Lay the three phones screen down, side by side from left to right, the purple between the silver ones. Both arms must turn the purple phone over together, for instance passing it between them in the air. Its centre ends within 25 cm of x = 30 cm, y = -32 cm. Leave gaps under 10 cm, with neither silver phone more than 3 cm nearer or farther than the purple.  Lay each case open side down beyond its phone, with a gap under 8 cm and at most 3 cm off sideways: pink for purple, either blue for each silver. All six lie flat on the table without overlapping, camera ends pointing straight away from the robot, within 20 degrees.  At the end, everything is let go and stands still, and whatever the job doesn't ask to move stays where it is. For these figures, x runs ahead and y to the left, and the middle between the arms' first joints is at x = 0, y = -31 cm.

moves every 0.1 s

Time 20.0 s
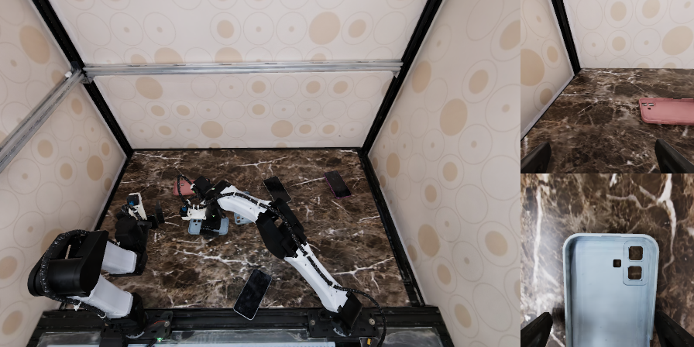C550 R454716363467594501500499600095 L398690373476521595597509522095

R502513500
R502511499
R503510499
R503510499
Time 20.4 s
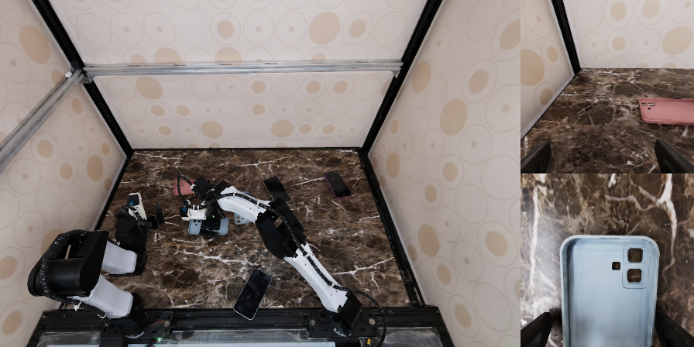C550 R454717364466594501500499600095 L398690373476521595597509522095

R504510499
R504510499
R504510499
R504510499
R504510499
R504510498
R504510499
R505510499
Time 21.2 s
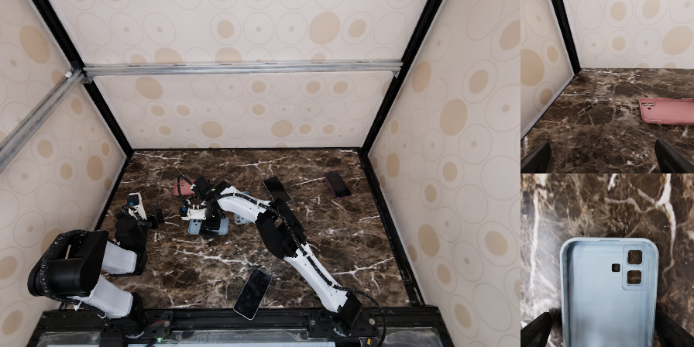C550 R453717364466594501500499600095 L398690373476521595597509522095

R503508499500500498488
R501506500500500499488
R501506500500500499472
R502506500500500499479
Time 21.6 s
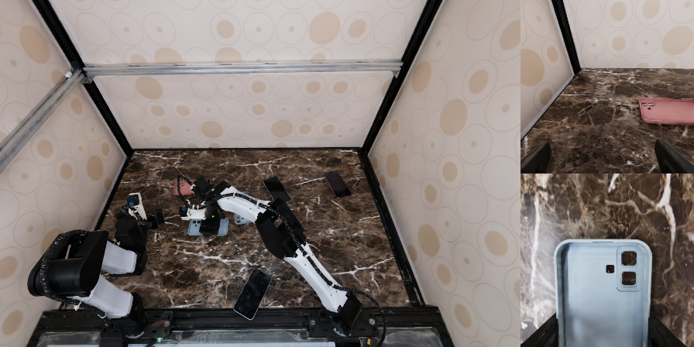C550 R453717364465594501500499600074 L398690373476521595597509522095

R502506500500500499489
R502506500500500499489
R502506500500500499489
R504497500
R506489500
R508475500
R511461500
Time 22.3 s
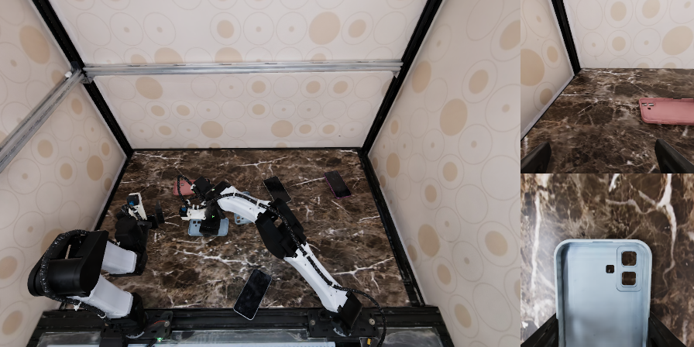C550 R454716363466594500500500600074 L398690373476521595597509522095

R512447500500501500490 L506498500499503497500
R510436502501501503490 L511495500497506495500
R512434502498505510490 L522492499494511490500
R515436502495509516490 L530490499491515486500
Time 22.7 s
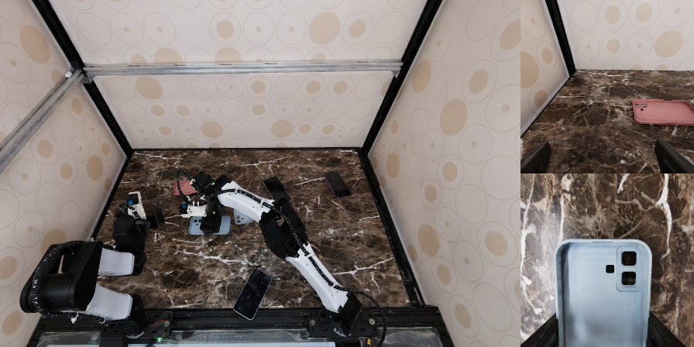C550 R457708361467594496501504600074 L401686372482522596598505517095

R518444501492512520490 L537493500487519483500
R515451501490514522490 L540499500484521481500
R509456501490514524490 L542504497481522480500
R505457500490514525490 L543506495480522480500
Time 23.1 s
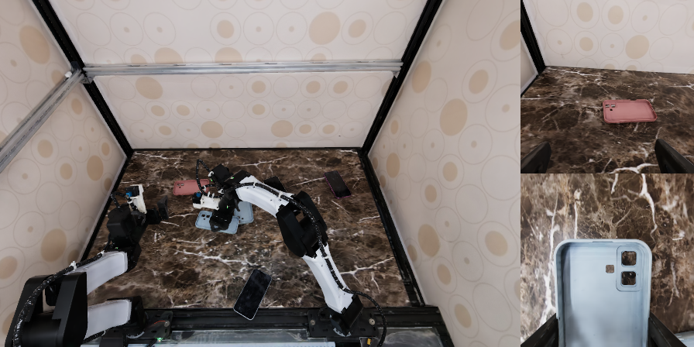C550 R464701360453588490513518597074 L410681373504531595600491499095

R504454500490515526490 L544502493481522480500
R504451502491515527490 L544498493483522479500
R504449503491515528490 L544494492484522479500
R505449503491514528490 L545491492484523479500
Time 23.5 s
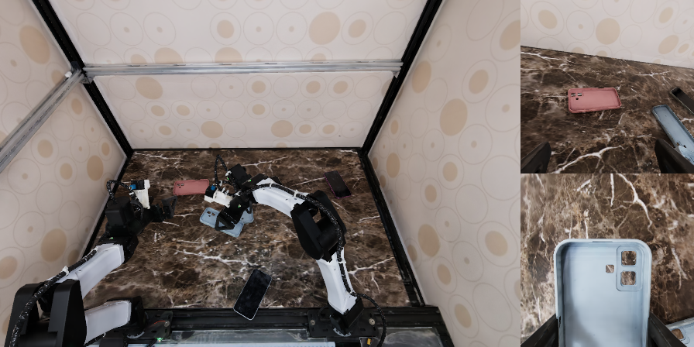C550 R469696358436576488524534591074 L421679372528540587594472483095

R505450503491514528490 L545488491485523480500
R506450502491514528490 L545488491485523480500
R506449502491514527490 L546491490484523480500
R506448503492514528490 L546491489484523479500
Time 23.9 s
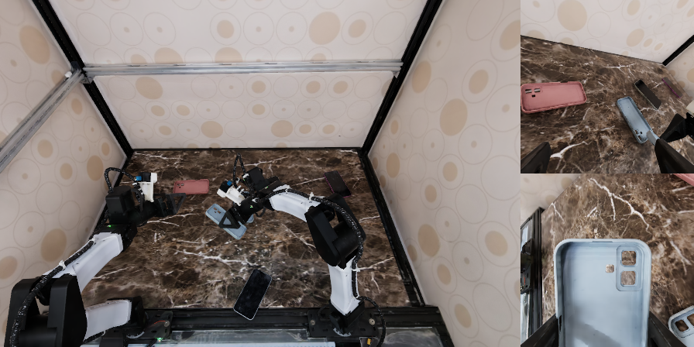C550 R473691356422561490530551580074 L432674372551541575583454469095

R507447504492514528490 L545488489484523479500
R508448504492513528490 L544485489485523479500
R509447504493513528490 L544483489485523480500
R510446504494513527490 L544482488485524480500
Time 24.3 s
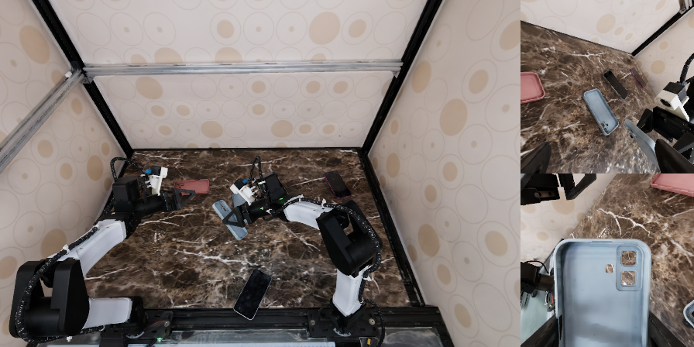C550 R477686355410544496531568566074 L443670371572538558566436460095

R511446503494513527490 L543482487485524480500
R511444505495514527490 L542482487485524479500
R512444505495514528490 L541481486484523479500
R514444505495514527490 L541480487485523479500
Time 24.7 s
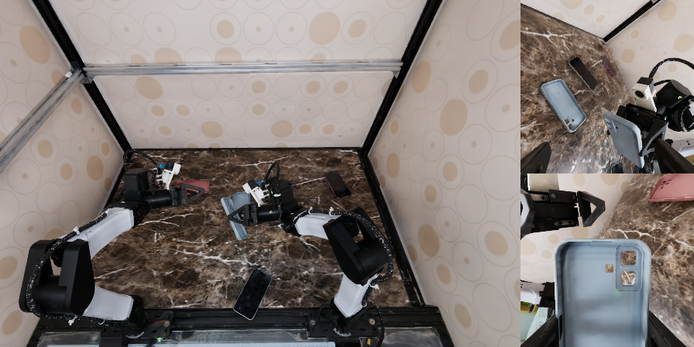C550 R481680354404527506526582550074 L454667369588529538544421458095

R515443505496514527490 L540476489487523480500
R516441504497515527490 L539474490488523480500
R515443505498515526490 L536474491489522481500
R514446506500515524490 L533475491490520483500
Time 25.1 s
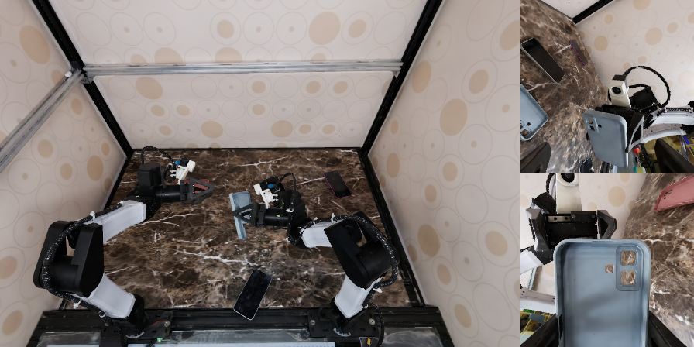C550 R484674353402511515516592536074 L465663368597515518521410461095

R512449508501514521490 L528477492492517486500
R510454507504511517490 L520479493494513489500
R507457507505509514490 L516481495496511492500
R506461506506508512490 L514485496497509494500
